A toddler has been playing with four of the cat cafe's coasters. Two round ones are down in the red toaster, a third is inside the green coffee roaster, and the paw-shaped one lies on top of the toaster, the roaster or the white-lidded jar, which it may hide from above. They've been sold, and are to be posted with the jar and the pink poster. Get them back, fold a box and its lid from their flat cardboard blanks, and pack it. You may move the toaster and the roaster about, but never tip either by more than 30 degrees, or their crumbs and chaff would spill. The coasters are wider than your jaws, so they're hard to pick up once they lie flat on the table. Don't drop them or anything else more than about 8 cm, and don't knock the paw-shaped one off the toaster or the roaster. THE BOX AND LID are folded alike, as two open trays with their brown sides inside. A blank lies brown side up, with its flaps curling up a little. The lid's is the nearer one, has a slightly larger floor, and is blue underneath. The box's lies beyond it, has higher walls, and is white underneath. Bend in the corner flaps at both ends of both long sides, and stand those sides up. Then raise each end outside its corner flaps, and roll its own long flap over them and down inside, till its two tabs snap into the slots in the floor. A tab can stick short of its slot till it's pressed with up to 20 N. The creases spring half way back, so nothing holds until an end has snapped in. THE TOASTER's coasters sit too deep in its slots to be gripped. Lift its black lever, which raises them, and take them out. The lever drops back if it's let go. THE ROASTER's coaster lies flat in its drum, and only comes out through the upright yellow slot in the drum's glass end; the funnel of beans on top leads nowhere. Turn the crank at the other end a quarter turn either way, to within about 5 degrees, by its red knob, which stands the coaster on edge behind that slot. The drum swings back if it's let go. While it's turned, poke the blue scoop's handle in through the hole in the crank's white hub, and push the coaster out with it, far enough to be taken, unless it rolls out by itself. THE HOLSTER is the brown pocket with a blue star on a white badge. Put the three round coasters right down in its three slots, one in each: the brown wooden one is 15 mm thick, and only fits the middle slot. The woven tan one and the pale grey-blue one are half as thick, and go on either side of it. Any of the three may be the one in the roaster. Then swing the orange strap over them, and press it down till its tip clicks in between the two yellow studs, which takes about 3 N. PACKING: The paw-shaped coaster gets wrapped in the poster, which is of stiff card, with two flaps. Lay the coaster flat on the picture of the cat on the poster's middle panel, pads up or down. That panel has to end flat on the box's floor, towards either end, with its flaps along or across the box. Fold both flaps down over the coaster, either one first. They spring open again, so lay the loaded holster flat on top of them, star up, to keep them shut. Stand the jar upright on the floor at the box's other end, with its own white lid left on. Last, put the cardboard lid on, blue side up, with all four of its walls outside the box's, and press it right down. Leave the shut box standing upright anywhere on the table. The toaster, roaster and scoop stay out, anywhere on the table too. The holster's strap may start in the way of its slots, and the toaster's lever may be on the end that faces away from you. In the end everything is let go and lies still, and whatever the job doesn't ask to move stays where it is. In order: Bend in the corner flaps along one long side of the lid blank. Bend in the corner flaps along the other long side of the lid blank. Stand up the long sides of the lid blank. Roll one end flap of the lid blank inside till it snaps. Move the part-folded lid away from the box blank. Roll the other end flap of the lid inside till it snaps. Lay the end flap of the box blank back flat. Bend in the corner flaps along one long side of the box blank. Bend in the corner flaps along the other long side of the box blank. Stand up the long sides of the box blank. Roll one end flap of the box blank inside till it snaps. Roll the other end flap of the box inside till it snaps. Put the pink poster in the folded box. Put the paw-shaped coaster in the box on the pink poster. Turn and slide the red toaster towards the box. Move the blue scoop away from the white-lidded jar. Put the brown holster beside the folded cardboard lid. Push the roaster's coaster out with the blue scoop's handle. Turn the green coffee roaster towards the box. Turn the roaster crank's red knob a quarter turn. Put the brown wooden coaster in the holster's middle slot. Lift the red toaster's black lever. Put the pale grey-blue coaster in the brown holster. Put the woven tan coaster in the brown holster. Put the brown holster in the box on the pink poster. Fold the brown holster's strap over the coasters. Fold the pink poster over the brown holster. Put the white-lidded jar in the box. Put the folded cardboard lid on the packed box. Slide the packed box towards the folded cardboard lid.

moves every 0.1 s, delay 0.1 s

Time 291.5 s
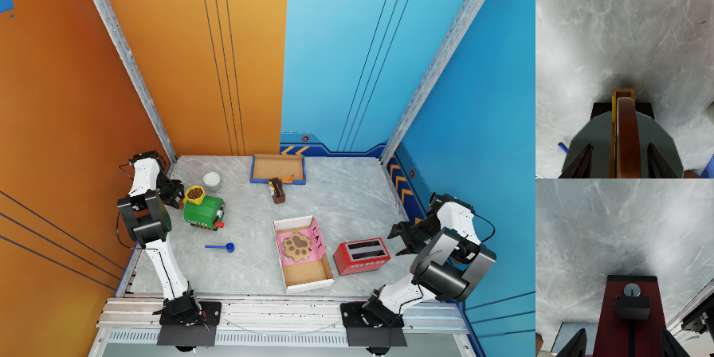C551 R611692324465594499512504401059 L407693376519598497523498597045

R493497489495500503500 L503506499499501497500
R493497489495500503500 L503506499
R492497489495499503500 L503506499
R492497489495499504500 L502506499
R492497489495499504500 L502506499
R492497489495499504500 L502505499
R492497489495499504500 L502505499
R492497489495499504500 L502505500
R492497489495500503500 L502505500
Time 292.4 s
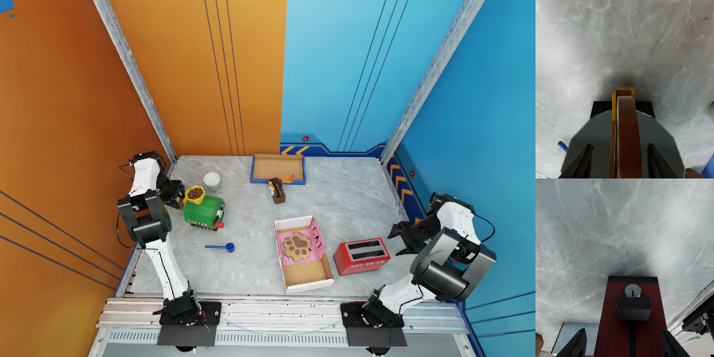C551 R611692324465594499512504401059 L408693376520598497523498597045

R494497491496500503500 L502505500
R496498493497500502500 L502505500
R497498495 L502505500
R498498496 L502505499
R498499496 L501504499
